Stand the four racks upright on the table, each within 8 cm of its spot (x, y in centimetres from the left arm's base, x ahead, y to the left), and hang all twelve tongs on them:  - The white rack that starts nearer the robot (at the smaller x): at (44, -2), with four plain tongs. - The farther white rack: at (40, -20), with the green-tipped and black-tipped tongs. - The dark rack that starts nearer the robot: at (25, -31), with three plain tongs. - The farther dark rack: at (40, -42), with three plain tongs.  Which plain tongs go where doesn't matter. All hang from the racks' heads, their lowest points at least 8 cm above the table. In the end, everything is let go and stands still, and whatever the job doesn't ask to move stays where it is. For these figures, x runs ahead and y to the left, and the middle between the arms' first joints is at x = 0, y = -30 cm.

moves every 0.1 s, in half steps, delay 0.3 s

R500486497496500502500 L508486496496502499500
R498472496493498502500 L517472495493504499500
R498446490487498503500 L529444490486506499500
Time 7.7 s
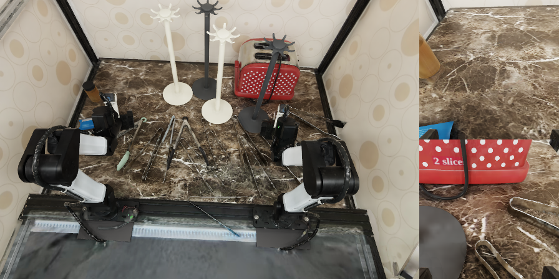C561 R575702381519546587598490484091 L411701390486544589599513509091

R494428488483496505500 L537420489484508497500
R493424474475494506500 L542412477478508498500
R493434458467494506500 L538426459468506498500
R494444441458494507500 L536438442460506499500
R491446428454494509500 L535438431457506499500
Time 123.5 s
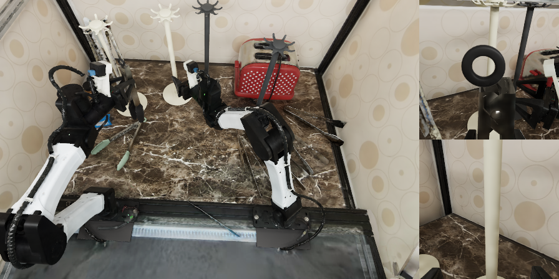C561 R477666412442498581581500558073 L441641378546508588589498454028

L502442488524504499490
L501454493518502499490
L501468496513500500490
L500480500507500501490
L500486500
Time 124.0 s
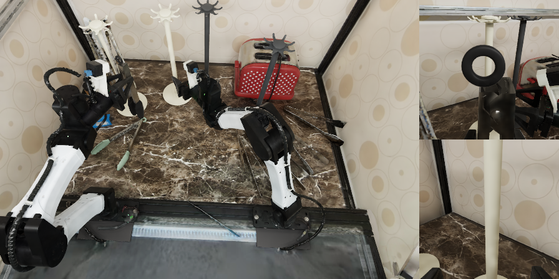C561 R477667412442499581581500558073 L441636376548500588588501452028

L500492500
L500494500
L500494500
L500496500
hold
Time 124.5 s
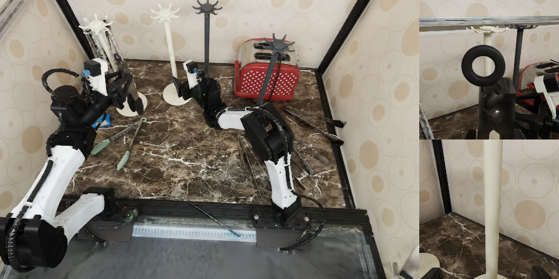C561 R477667412442499581581500558073 L441633376549497587587503451027

hold
hold
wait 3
R490498528502502501484
R483496550502502501484
R483502550502502501492
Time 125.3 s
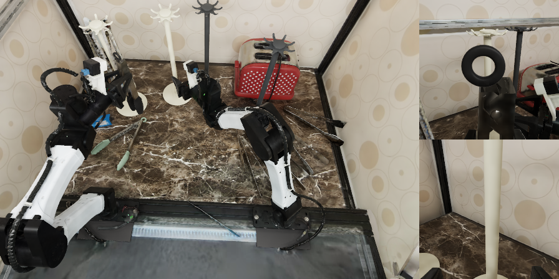C561 R477667412442499581581500558073 L441632376549496587587504451027

R484530549495502496487
R482552545491500492487
R482552547491500492493
R489546540491500492500
R491542534492500494491
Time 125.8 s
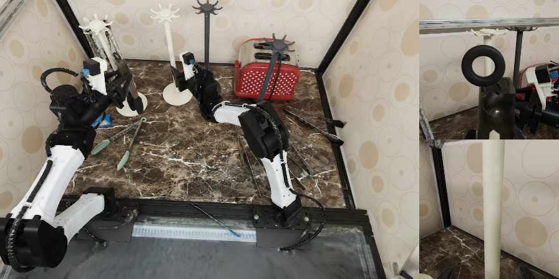C561 R472660418442493581581500558048 L441632376549496587587504451027

R493540531492500494492
R493542528494500495500
R494546526492500494500
R494546526492500494500
R493544528494500495500
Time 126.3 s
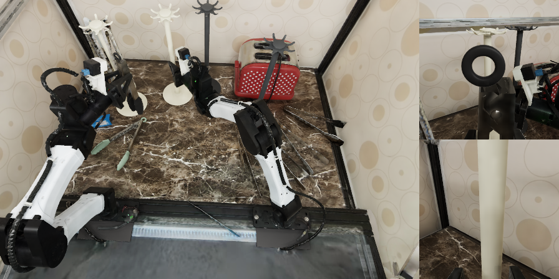C561 R469661423442494581581500558037 L441632376549496587587504451027

R497542523494500495500
R499542517494500495500
R503542513494500495500
R503540513494500495500
R503540513494500495500
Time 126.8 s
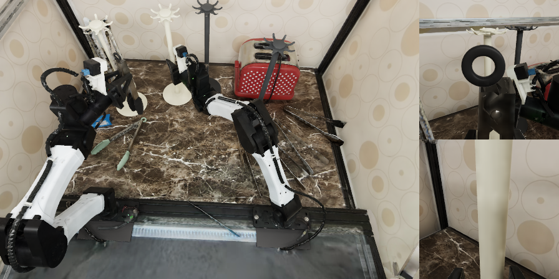C561 R467662426442495581581500558037 L441632376549496587587504451027

R503538513495500496500
R504536511495500496500
R502524507
R503508503
R500494500
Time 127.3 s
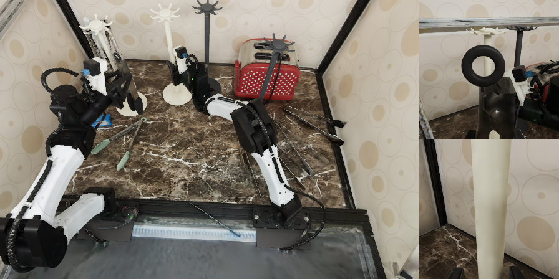C561 R467664427442497581581500558037 L441632376549496587587504451027

R498492499
R498492499
R498492499
R498492499
R500492500
R500494500
R500494500
R501496498
R501496498
R500496500502500501463
R500496500500500500463
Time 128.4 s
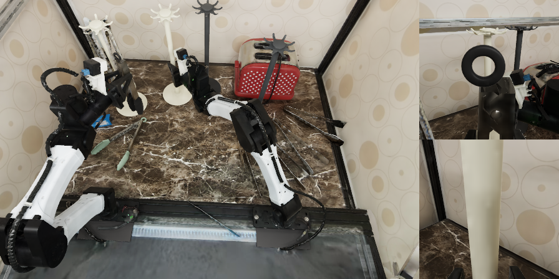C561 R467667428442499581581500558037 L441632376549496587587504451027

R500496500500500500483
R503496500499502502482
R503496500499502502482
R503468500508502506490
R503438497514500511490
R505410494522500515490
R506384492529500521490
R508362491528500520490
R509342489528500520490
R509342489528502520490
R509344489529502521490
R510346488531502522490
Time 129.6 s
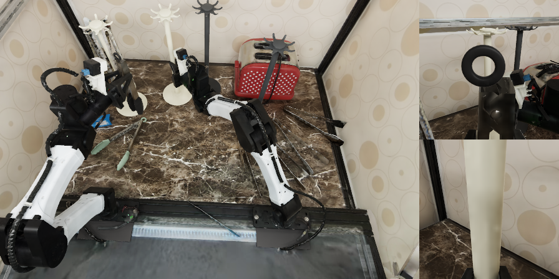C561 R467667428442499581581500558019 L441632376549496587587504451027

R511346486531500522490
R513344487531500522490
R513346487531500522490
R511348486531500522490
R509334476529500521490
R505336468526498519490
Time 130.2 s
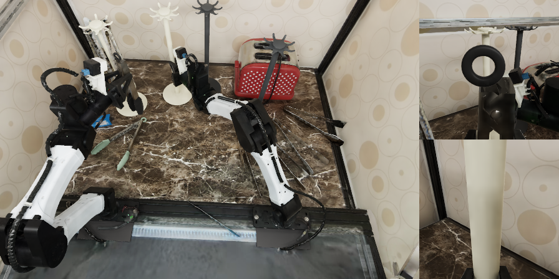C561 R467666428442500581581500558019 L441632376549496587587504451027

R505358445519496515490
R507388431512496510490
R498452413505492504490
R487514408497490497490
R480558422492490494490
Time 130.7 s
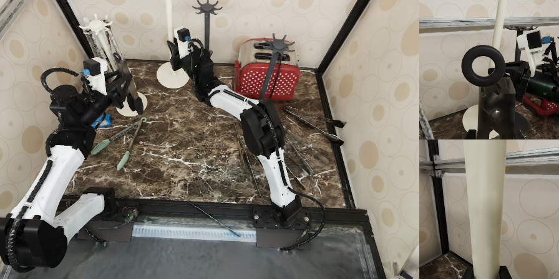C561 R469637424443482580581500558019 L441632376549496587587504451027

R477600446491492492490
R481616459491494492490
R489606468494496495490
R495592478
R497574485502498501490
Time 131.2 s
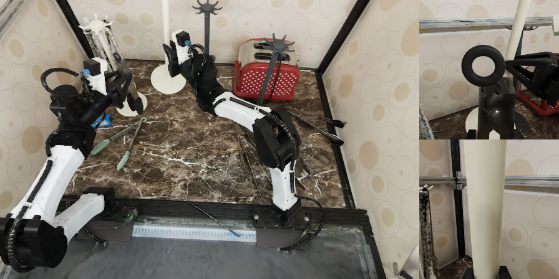C561 R468633407438481576577500563019 L441632376549496587587504451027

R498562490506500505490
R495566496
R493574499
R489588501
R486614504489498491490
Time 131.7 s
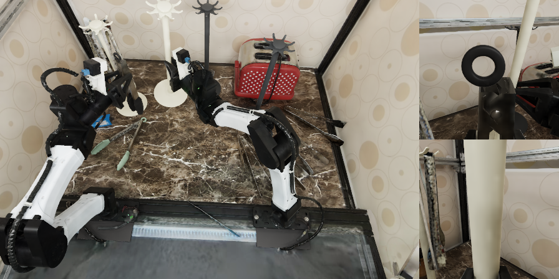C561 R468643403437484576577500564019 L441632376549496587587504451027

R485630506483498486490
R485636506480498484490
R486624504481498485490
R487622503480498484490
R487622503480498484490
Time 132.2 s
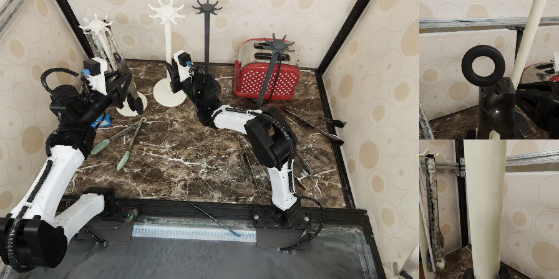C561 R468646404437482576577500564019 L441632376549496587587504451027

R487624503480498484490
R489626501480498484490
R489628501478498482490
R489628501478500482490
R489628501478500482490
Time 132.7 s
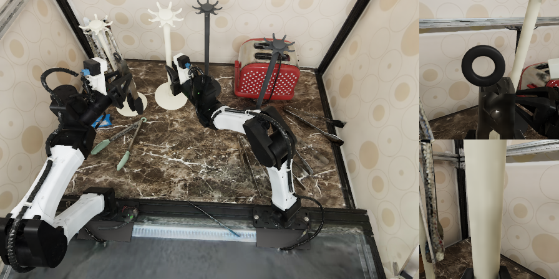C561 R468650404437485576577500564019 L441632376549496587587504451027

R489622501480498484490
R490618500481498485490
R490612500483498486490
R491608498484498487490
R491606498484498487490
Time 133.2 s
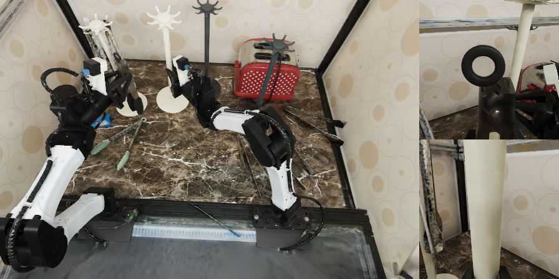C561 R468653404437490577577500564019 L441632376549496587587504451027

R493606499484498487490
R493596499486500489490
R493564499491500492490
R496520499
hold
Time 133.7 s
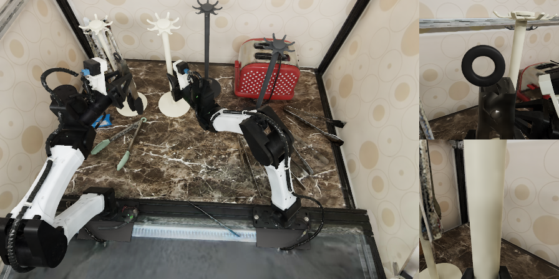C561 R468662404436496577577500564019 L441632376549496587587504451027

hold
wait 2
R500498500500500500528
R500498500500500500528
R500500500500500500522
R500524500492500494500
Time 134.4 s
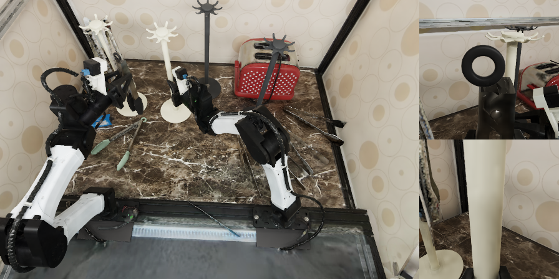C561 R467667404436499577577500564021 L441632376549496587587504451027

R500536500488500490500
R500538500488500490500
R517538483489500488500
R532532464490500490500
R554524446493500492500
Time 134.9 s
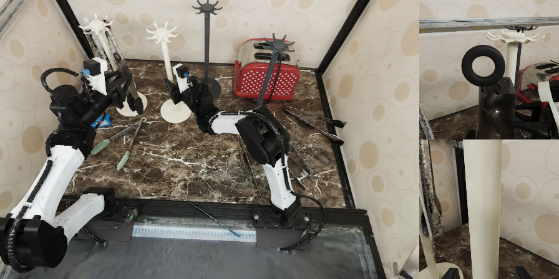C561 R467663404436492577577500564046 L441632376549496587587504451027

R565508442495502496500
R550498460
R558494472502508501505 L509500502500496500490
R570496480502512501505 L519500505501494498490
R584506478498516499500 L522500508501492498490
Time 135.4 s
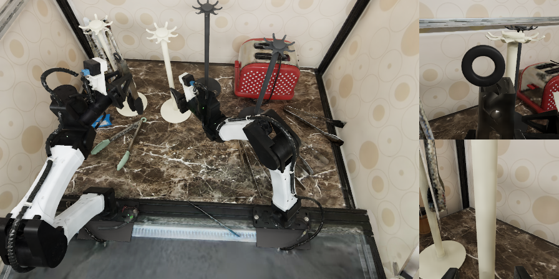C561 R474667395436500577577500564046 L441632376549496587587504451027

R595500484498518499500 L527500511501486498490
R597496485500518500500 L529498515501482498490
R597500485500518500500 L533500519501478498490
R597504485500518500508 L529500521503474500490
R597508485498518499508 L528496523503470500490
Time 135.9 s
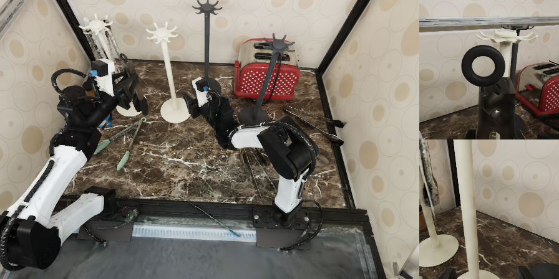C561 R487665390441500581581500559050 L447633376548497588588503452027

R595508484498518499500 L526490521506470499490
R596508482498518499500 L527486524506468499490
R595510481498518499500 L527478527508466499490
R592514482498518499500 L529468528510466498490
R590514480498518499507 L519458533511468496490
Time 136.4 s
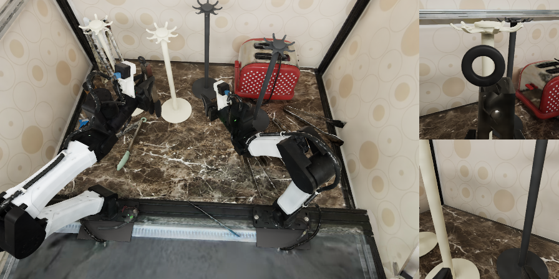C561 R505664387450500587587500550057 L458637378540500592591504460027

R592516479498518499507 L511454537511470493490
R590516477498518499500 L507456539511474493490
R591516476498518499505 L504462527509482495490
R590518475497518497505 L500466516508488496490
R587520472497518497500 L498468506508492496490
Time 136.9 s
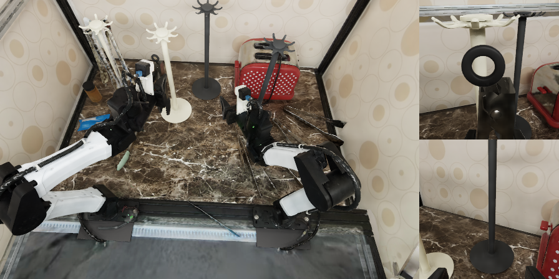C561 R524663383461499592592501539064 L466638383527501596596506473027

R579526472495516496500 L501468506507496495490
R571534472493514497500 L503470505507498495490
R560538476491512495500 L505472504505498497490
R549536480491510495500 L505478504
R533536485491506495500 L503490503
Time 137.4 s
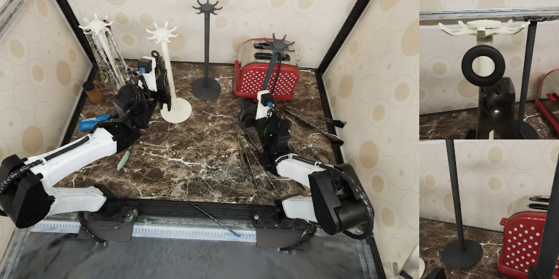C561 R542661378475495597597501525068 L466637385521499598598506479027

R527536489490506497500
R524536489490506497500
R524534489490506497500
R523534490490506497500
R522534492490506497500
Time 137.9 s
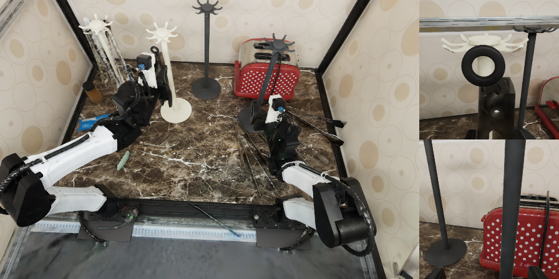C561 R550662376483494598598501518068 L466634386520496598598504480027

R522536492490506497500
R522536492490506497500
R519534492490506497500
R512534494490504497500
R509534495490502497500
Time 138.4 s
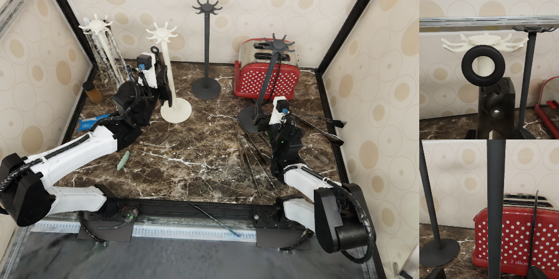C561 R554662374486493599599501514068 L466634386520497598598505480027

R508536496490502497500
R507534495490502497500
R505532497490502497500
R505532497490502497500
R504528498491500498500
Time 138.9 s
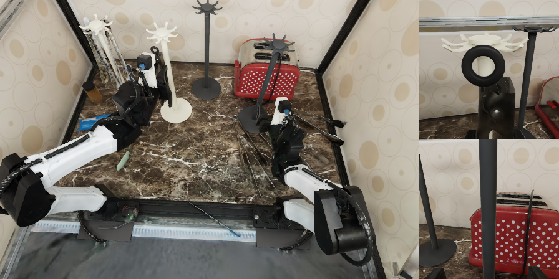C561 R556662374488493599599501512068 L466634386520497598598505480027

R504520498494500498500
R501512498
R497506500
R497502500
hold
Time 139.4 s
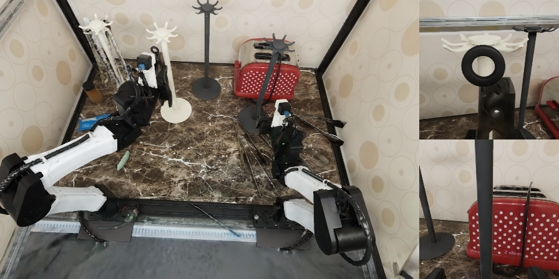C561 R557665373489497599599501511068 L466634386520497598598505480027

hold
hold
hold
hold
L498498506
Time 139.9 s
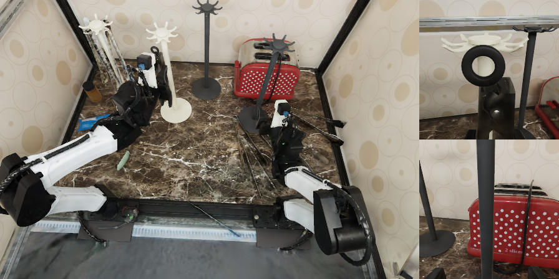C561 R556666373488498599599500512068 L466634386520497598598505480027

L497496513
L496494517
L499494517
L498496519
L499498517
L501500518
L498498512
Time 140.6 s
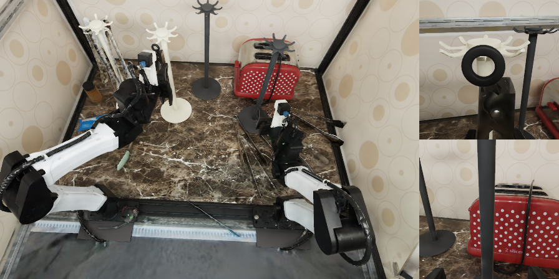C561 R556666373488498599599500512068 L467633388520497598598505481027

L499496507
L497494503
L496494505
L495496503
L495496503
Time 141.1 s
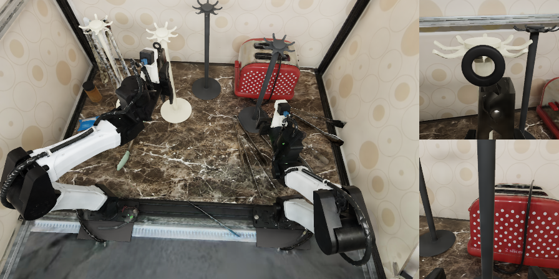C561 R556666373488498599599500512068 L467633390520497598598505480027

L497496503
hold
hold
hold
hold
hold
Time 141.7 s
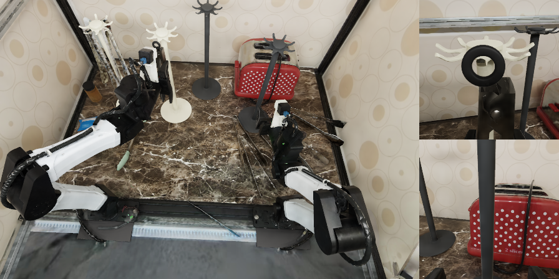C561 R556666373488498599599500512068 L467633390520497598598505480027

L497500503
L497498507
L498498509
L501498511
L504498511
L504498511
L504500511
L502500510
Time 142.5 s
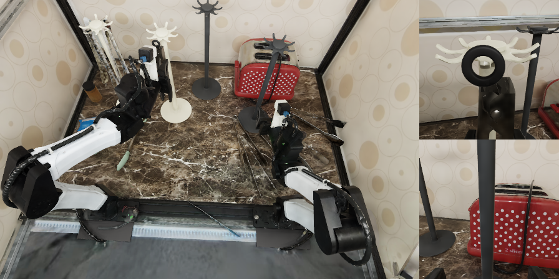C561 R556666373488498599599500512068 L467633392520498598598505480027

L502500510
L502498510
L504496511
L503496513
L501494508
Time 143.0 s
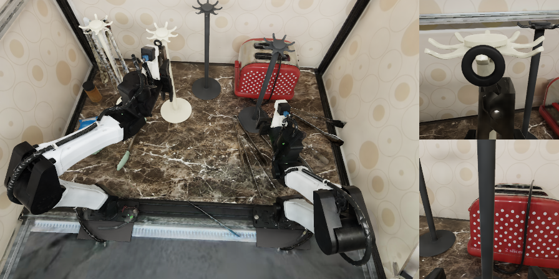C561 R556666373488498599599500512068 L467635394520499598598506480027

L500492503
L500492500
L500492500
L500492500
L500492500
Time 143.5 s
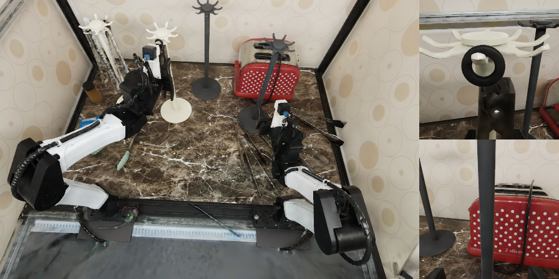C561 R556666373488498599599500512068 L468636396520498598598506480027

L500494500
L500496500
hold
hold
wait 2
L500500500500500500540
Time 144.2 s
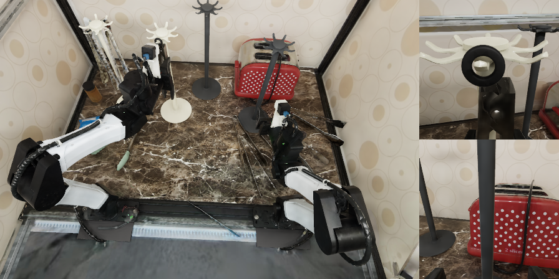C561 R556666373488498599599500512068 L468635396520497598598505480027

L500500500500500500540
L500500500500500500535
L501512498497500503507
L501518498495500503500
L501518498495500503500
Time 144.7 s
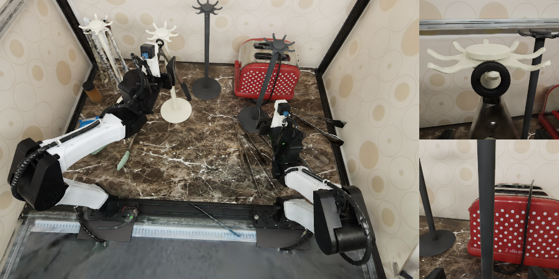C561 R556666373488498599599500512068 L468633396520495598598504480065

L501518498495500503500
L501518498495500503500
L510516500495494503500
L517516501495486503500
L522512505495480503500
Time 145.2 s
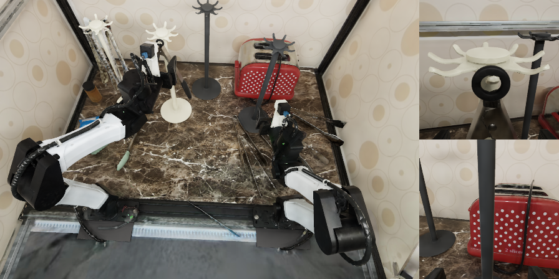C561 R556666373488498599599500512068 L468633396520494598598503480072

L522502508497476500500
L515492510500472500500
L510490510500468500500
L510490510500462500500
L510490510500460500500
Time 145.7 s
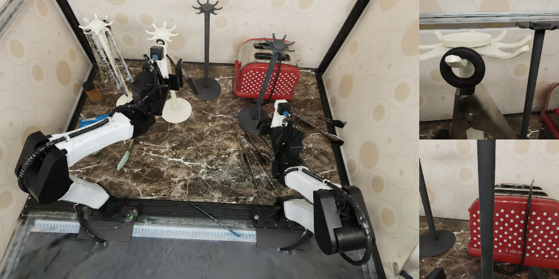C561 R556666373488498599599500512068 L472636397513498599599505487072

L502492507500468500500
L498492506500470500500
L498492506499470502500
L504492508499470502500
L508496509496470502500
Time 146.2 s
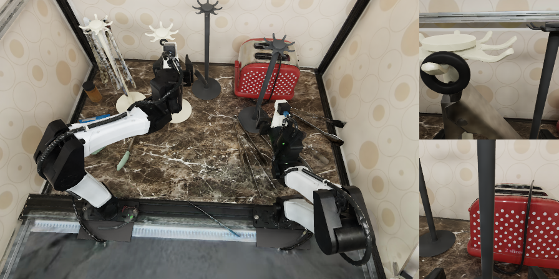C561 R556666373488498599599500512068 L476636399496498600600505504072

L507500508496470502500
L503500505496476502500
L500504500497484503500
L498504499497492503500
hold
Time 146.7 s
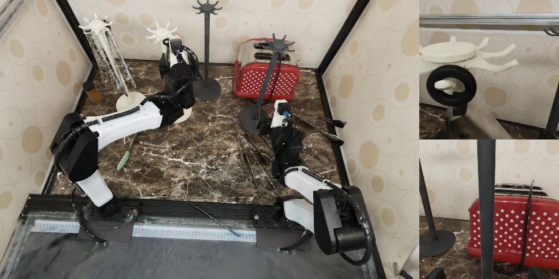C561 R556666373488498599599500512068 L477634402477498597597504523072

L503502500
L504502498
L506502499
L506502499
L504502501
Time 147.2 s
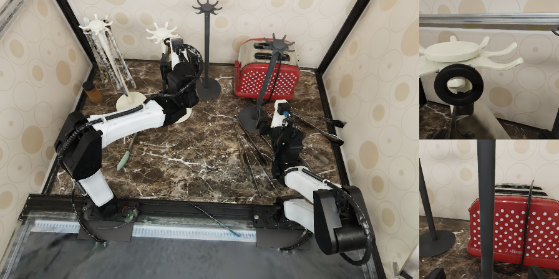C561 R556666373488498599599500512068 L476634402472499596596504528072

hold
hold
hold
hold
L513500477
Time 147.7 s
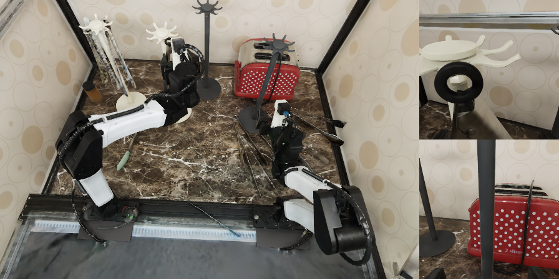C561 R556666373488498599599500512068 L477634402472499596596505528072

L528500453
L525506428495504503500
L511512414489508507500
L488512429488506508500
L458518438482508509500
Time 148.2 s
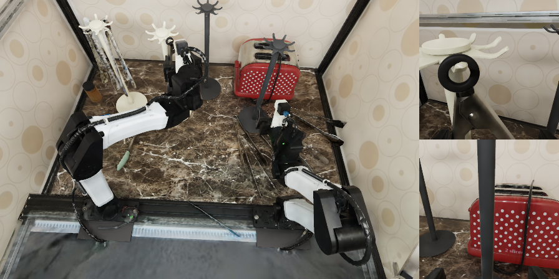C561 R556666373488498599599500512068 L479634400472499596596506528072

L443532444476512511500
L448540456476512511500
L449552464471516510500
L447568473466518511500
L451568478468514511500
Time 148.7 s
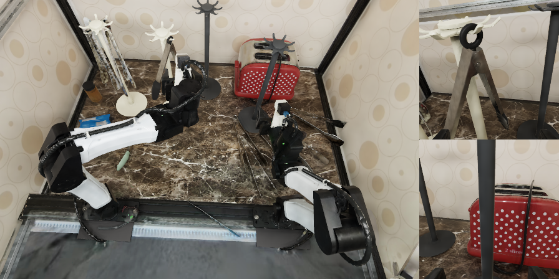C561 R556666373488498599599500512068 L479638385480507598597516518072

L441568484464514510500
L437572485462514508500
L444564486467512506500
L443568485464512507500
L444572483459514506500
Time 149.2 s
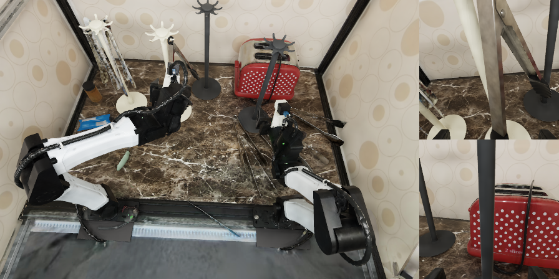C561 R556666373488498599599500512068 L471646380489524596597525504072

L449564484466512504500
L444568480463512504500
L445572479459514506500
L451560481465512505500
L449566480462514506500
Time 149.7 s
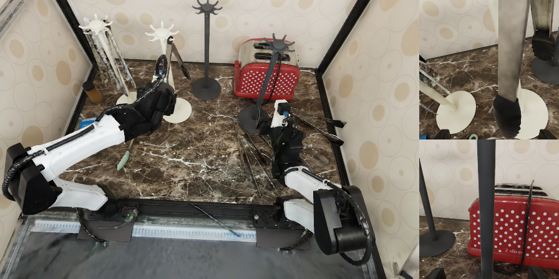C561 R556666373488498599599500512068 L461657379493545589595530492072

L449570477461516504500
L452560480468512505500
L452564477465512505495
L452568477461516504495
L455558479466512504500
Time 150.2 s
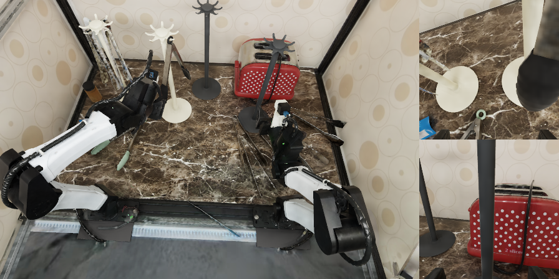C561 R556666373488498599599500512068 L452667378496562578594530481072

L454568478463512504500
L456574478459516503500
L461562481465514502500
L455566482462514503500
L460560483462516500500
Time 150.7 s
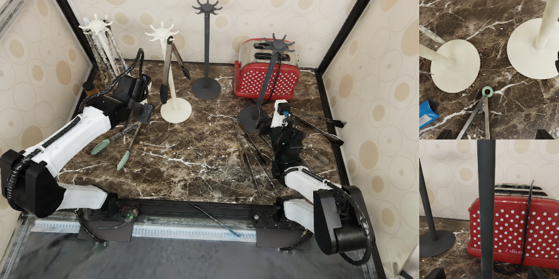C561 R556666373488498599599500512068 L441677375498578562591527469068

L464548487470512499500
L468542489471512497500
L475536490474514497500
L474534494477512497500
L475532493478510498500
